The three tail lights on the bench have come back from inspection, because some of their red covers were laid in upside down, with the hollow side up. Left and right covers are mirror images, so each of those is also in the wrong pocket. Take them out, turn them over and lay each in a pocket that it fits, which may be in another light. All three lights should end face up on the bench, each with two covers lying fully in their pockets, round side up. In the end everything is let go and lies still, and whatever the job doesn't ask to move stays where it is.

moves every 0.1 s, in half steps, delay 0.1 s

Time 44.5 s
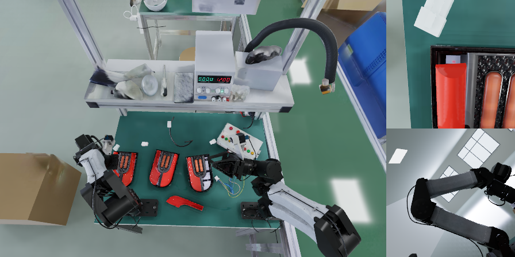C560 R516668311405470501477574563054 L410731330501597524600499499019

L502498504
L502498504
L503498506
L503500506
L502500504
L502500504
L502500504
hold
L502500504
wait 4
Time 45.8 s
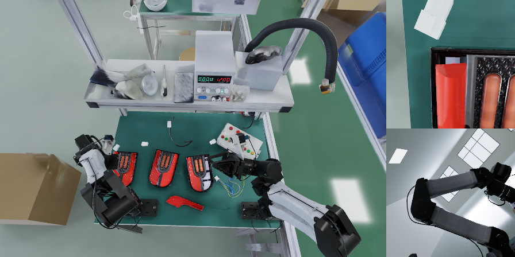C560 R516668311405470500477574563054 L410731331502597525600498499019

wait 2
L502500500500500498514
L500500500500500498511
L500500500500500498506
hold
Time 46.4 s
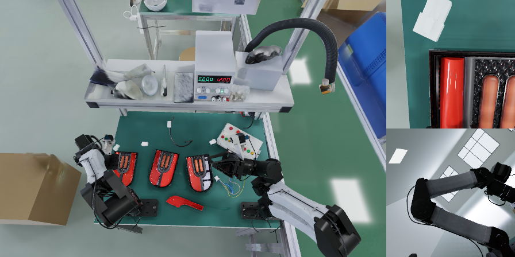C560 R516668311405470500477574563054 L410731331502597526600498499030

hold
hold
hold
hold
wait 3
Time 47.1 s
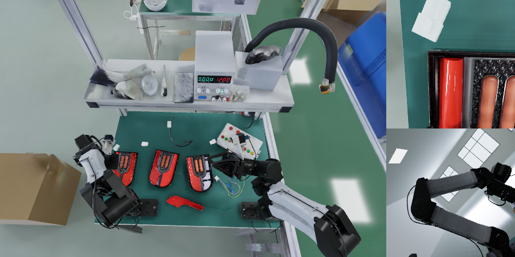C560 R516668311405470500477574563054 L410731331503597526600497499030

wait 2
L498478500
L496458500
L522446511498504500507
L549444518496508497507
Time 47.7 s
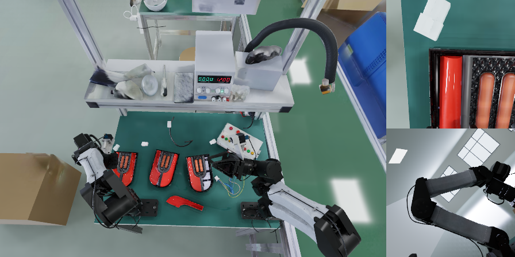C560 R516668311405470500477574563054 L410729331503597525600497499031

L564454516493508495500
L576468513491506493500
L580480510489504493500
L576484511491504495500
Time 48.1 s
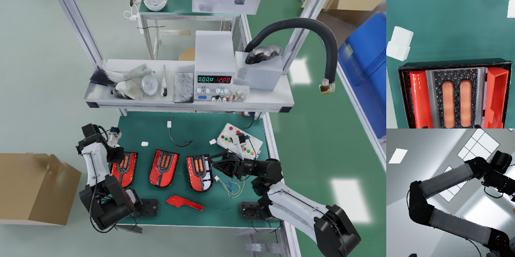C560 R516668311405470500477574563054 L420722335508597523599494491036

L574486513494504497500
L575488517494502497500
L562490516
L562492516496500499500
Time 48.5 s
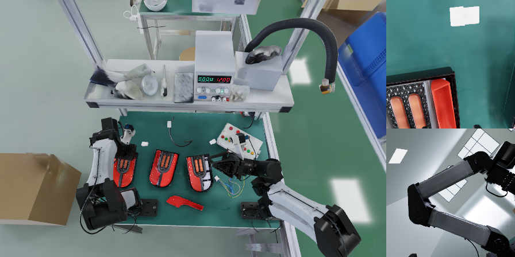C560 R516668311405470500477574563054 L435721338513598517598490482036

L567494518496498499500
L550494516
L548492516500496500500
L551490518500494500500
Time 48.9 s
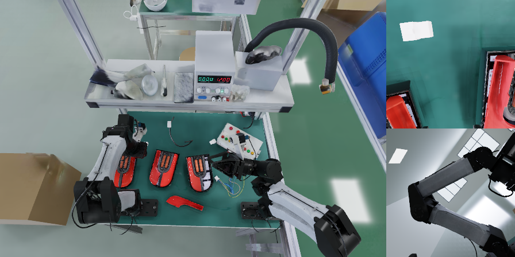C560 R516668311405470500477574563054 L444721339515598514597488480036

L542492515
L543490519
L537490520504494501500
L533488520504496501500
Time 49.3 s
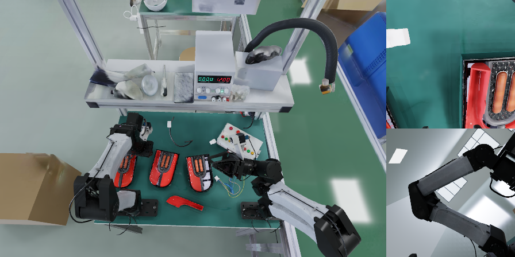C560 R516668311405470500477574563054 L452721340516598511597487479036

L530490518504496501500
L526494517504494501500
L528496517506496501500
L520496516506496501500
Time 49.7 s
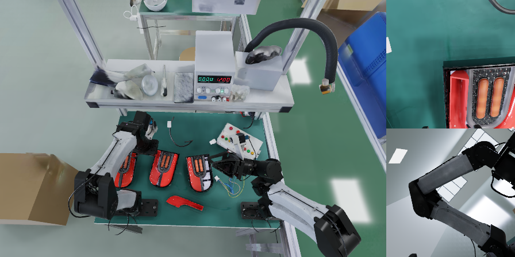C560 R516668311405470500477574563054 L456720341516598511597486479036

L512500517506496501500
L506504517506496503500
L506510517506498503500
L506510513506498503500
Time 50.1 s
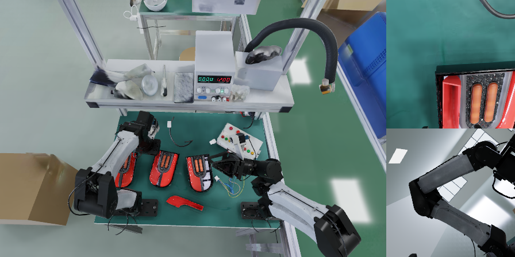C560 R516668311405470500477574563054 L458721342516598512597486480036

L503512510
L501516506
L500516502
L500514502
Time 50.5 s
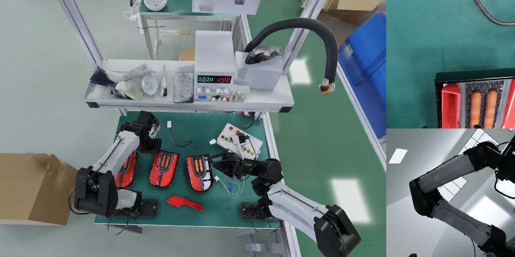C560 R516668311405470500477574563054 L459722343516598514597486480036

L500510502
L500510500
L500510500
L500510500
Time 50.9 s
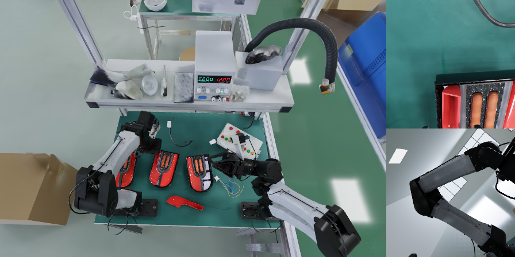C560 R516668311405470500477574563054 L459722344516598514597486480036

L500510498
L500510498
L500510498
L500508498
L500508498
L500508498
L500508498
L500508498
L500508498
L500504500
hold
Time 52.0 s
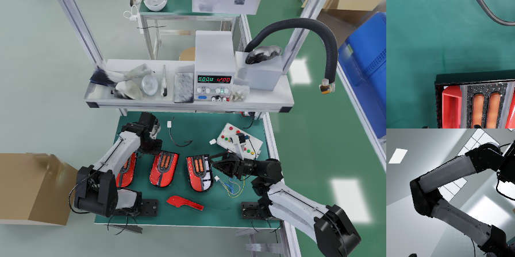C560 R516668311405470500477574563054 L459723343515598514597488480036

hold
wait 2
L504506503500502500495
L507514505500502500495
L509520505500502500493
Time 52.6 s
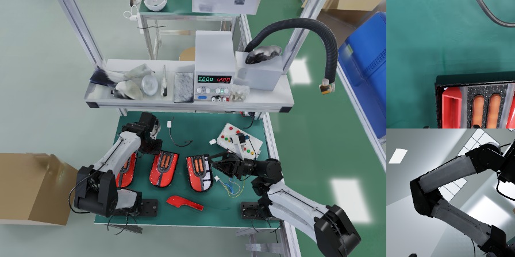C560 R516668311405470500477574563054 L459724344515598514597488480032

L507520505
L505512505
L503510506
L503512506
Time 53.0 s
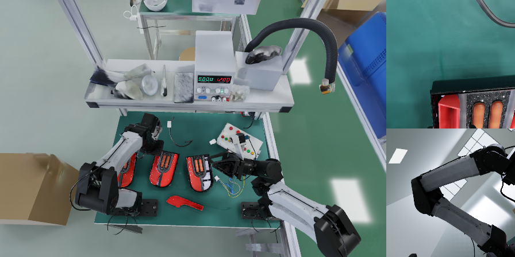C560 R516668311405470500477574563054 L460726344515598514597488480028

L500514504
L500514504
L500512504
L500512504
